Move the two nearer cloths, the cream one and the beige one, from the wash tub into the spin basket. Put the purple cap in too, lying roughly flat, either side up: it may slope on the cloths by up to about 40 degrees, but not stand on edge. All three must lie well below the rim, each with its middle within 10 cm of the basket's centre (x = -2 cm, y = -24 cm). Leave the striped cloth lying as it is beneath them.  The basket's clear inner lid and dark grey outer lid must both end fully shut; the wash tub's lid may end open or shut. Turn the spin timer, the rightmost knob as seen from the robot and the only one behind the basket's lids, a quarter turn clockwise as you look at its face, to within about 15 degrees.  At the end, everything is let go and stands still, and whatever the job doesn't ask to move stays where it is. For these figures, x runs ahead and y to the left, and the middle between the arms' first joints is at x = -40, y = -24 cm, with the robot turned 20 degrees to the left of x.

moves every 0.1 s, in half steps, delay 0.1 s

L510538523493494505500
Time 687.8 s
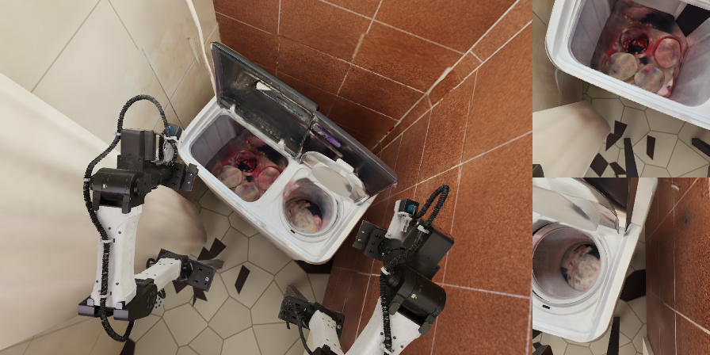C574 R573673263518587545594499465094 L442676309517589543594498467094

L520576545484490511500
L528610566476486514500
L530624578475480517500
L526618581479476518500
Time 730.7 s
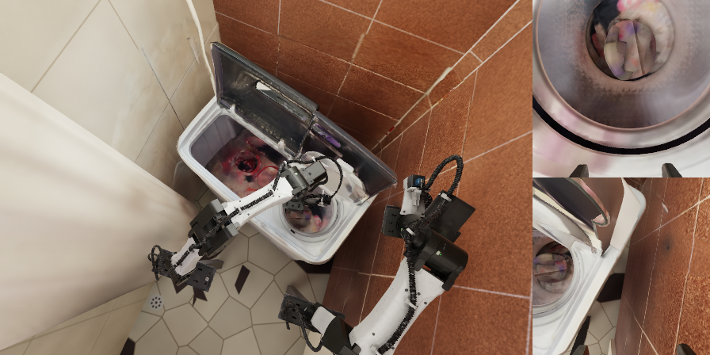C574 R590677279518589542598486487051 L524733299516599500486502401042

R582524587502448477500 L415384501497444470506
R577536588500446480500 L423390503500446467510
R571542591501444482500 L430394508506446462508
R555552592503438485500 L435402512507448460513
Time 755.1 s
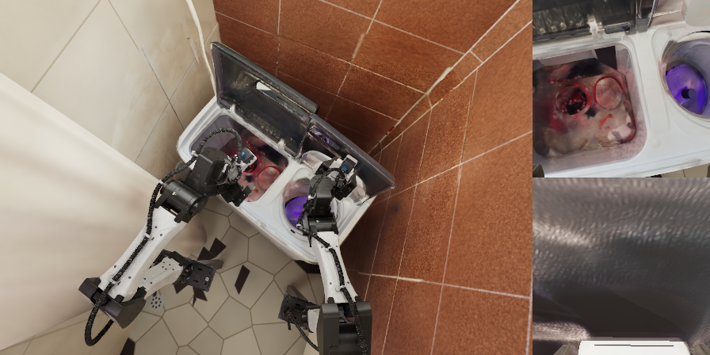C574 R563698316560530574578501437068 L484692307549577541565499424094

R499516496494500501495
R499516496494500501495
R499516496494500501495
R497514496494498501495
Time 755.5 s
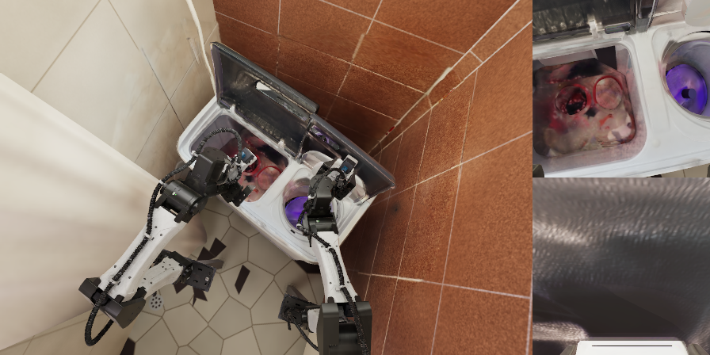C574 R563698316560530574577501437062 L484692307549577541565499424094

R497514496494498501495
R497514496494498501495
R499514496494500501495
R499514496494500501495
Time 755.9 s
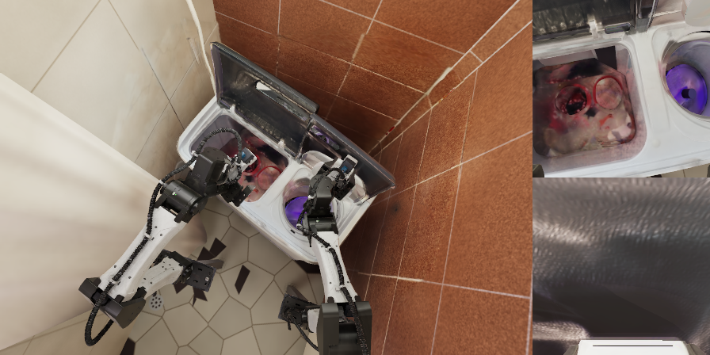C574 R563698316560530574578501437060 L484692307549577541565499424094

R499514496494500501495
R499514496494500501509
R499512496
R499510496
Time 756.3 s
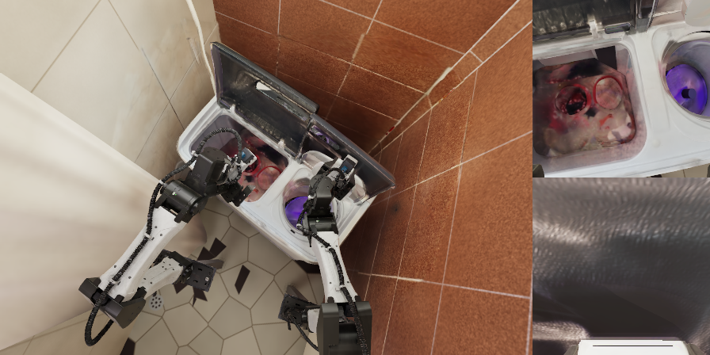C574 R563698316560530574578501437060 L484692307549577541565499424094

R499510496
R499510496
R500510498
R499510496
R499510496
R500508498
R500510498
R500508498
R500508498
R500508498
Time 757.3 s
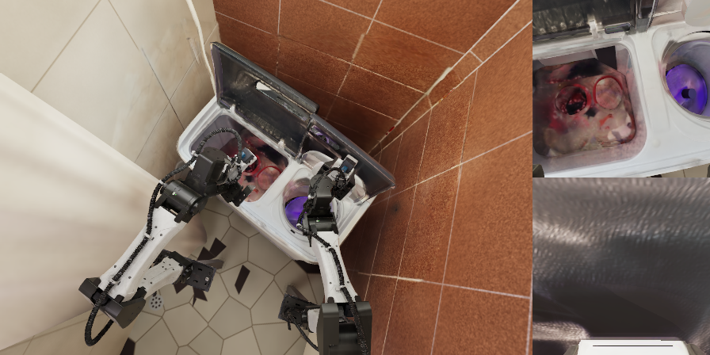C574 R563698316560530574578501437060 L484692307549577541565499424094

R473512464492500503500
R445514431489500506500
R427528399483500509500
R417538387482502511500
R422554390484502511500
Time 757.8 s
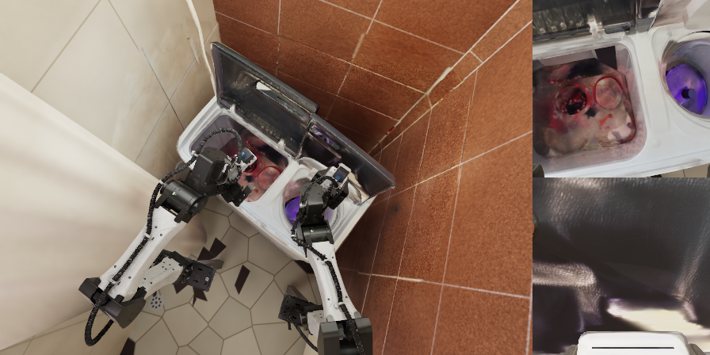C574 R554700305559536572578501437061 L484692307549577541565499424094

R427564395484502511500
R432576402486500511500
R437582410486500511500
R445590420486502511500
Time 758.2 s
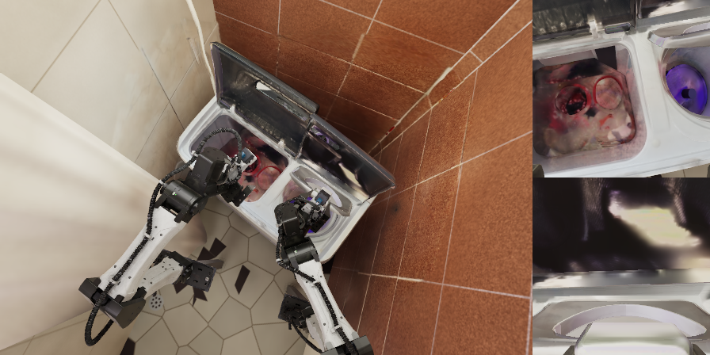C574 R541711289556546569578499437061 L484692307549577541565499424094

R451594429488502512500
R464584447494504513500
R473570462500504512500
R484544480508508509500
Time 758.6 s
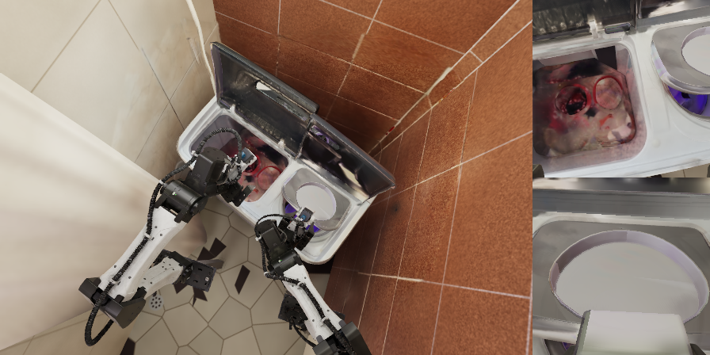C574 R532730278551559563580495440061 L484692307549577541565499424094

R492530487511508506500
R499526492513508504500
R499526492513506502500
R501528494510506500500
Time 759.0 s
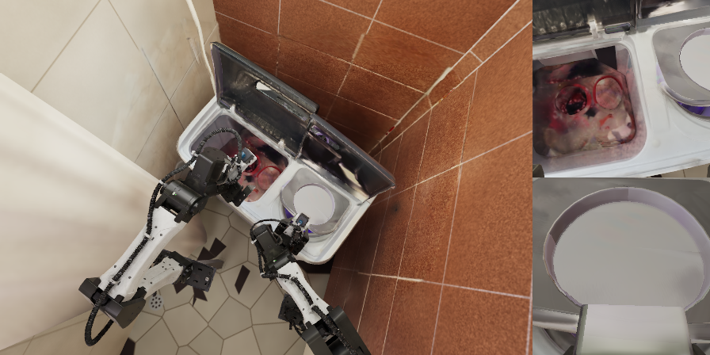C574 R530739275549563561579498439060 L484692307549577541565499424094

R501530496510506500500
R504534499510504500500
R506536501508504501500
R507518503510502498500
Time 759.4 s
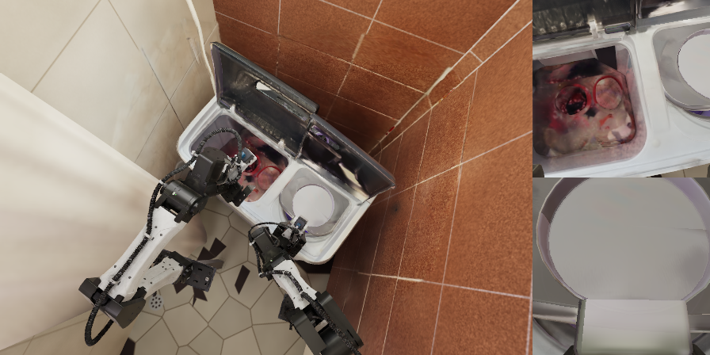C574 R529747274548565559578499438060 L484692307549577541565499424094

R507498505511502496500
R507492505509500494500
R507492505507500493500
R507490505507500493500
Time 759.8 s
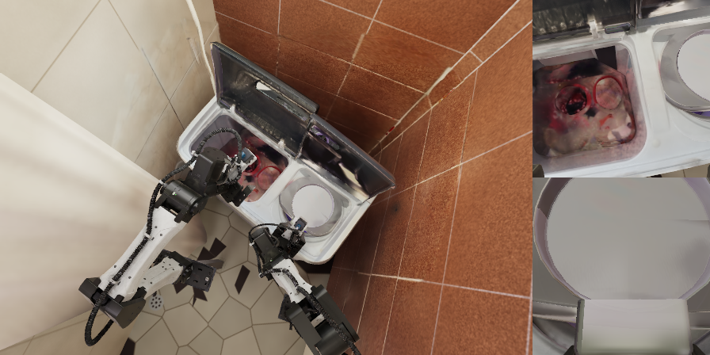C574 R529748274548565559577501437060 L484692307549577541565499424094

R507490505507498493500
R509492505507500493500
R507492505507500493500
R507492503505500493500
R507492503505500495500
R507492503505500495500
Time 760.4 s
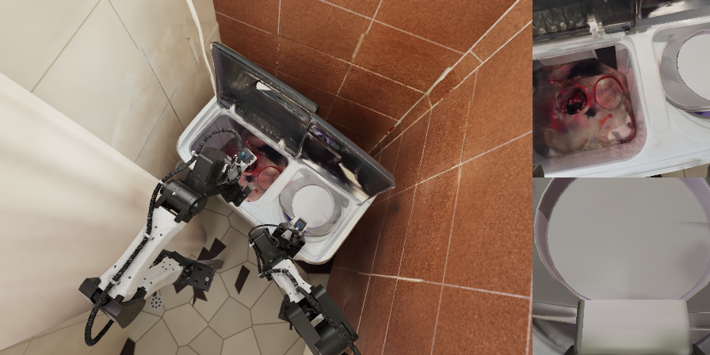C574 R529748274548564560577501437060 L484692307549577541565499424094

R507492503503500495500
R507494503
R505494503
R504494501
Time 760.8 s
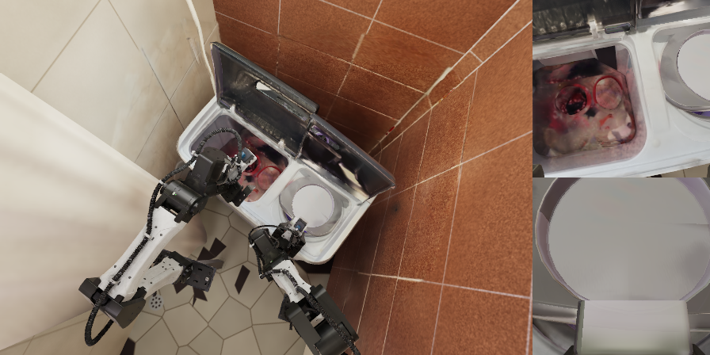C574 R529748274548563561578501437060 L484692307549577541565499424094

R504494501
R504494501
R504494501
R504494501
R504494501
R504494501
R504496501
R504496501
R504496501
R504496501
R502496502
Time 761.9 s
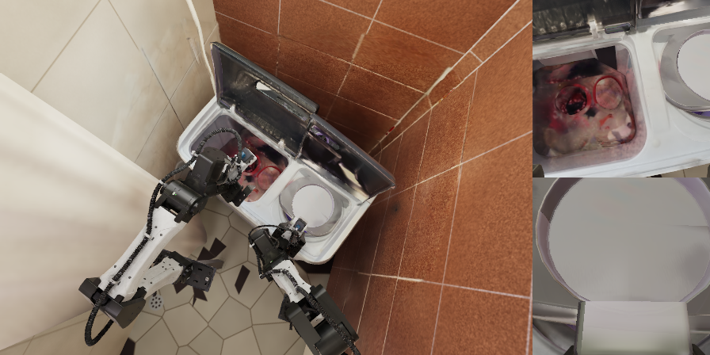C574 R529748274549563561578500438060 L484692307549577541565499424094

R502496502
R502496502
R502496502
R502496502
R502496502
R502496502
R502496502
R502496502
hold
R502496502502500500519
R502496502502500500519
R496498503502500502511
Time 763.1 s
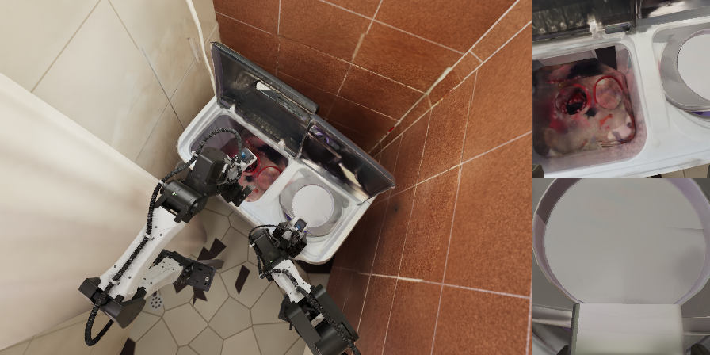C574 R531747274552561560577497436078 L484692307549577541565499424094

R485500505503496508500
R485500505503496508500
R485500505503496508500
R484466501501496508500
R483432495501496506500
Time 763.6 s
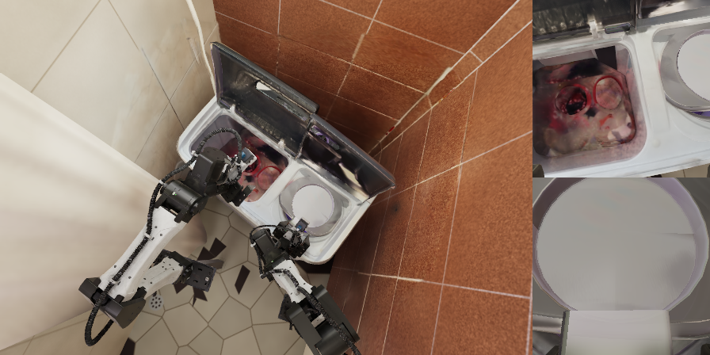C574 R532746274552561560577498436078 L484692307549577541565499424094

R507404482495492509500
R534400472487490508500
R560412461479484508500 L532472496519516507500
R574430456469478508500 L566444492539534513500
